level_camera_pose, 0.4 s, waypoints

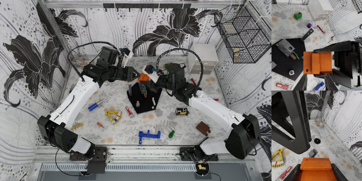R 40 621 451, -79 34 50, 46 -20 87, 52. L -6 587 444, 74 59 33, 67 -56 -49, 28. Camera 903, -1 86 52, 100 1 0
R510655363421534550546480587052 L499647361574559533567444451028

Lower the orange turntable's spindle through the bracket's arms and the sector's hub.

R510654363420533551546478586011 L499646361574559533567444451029
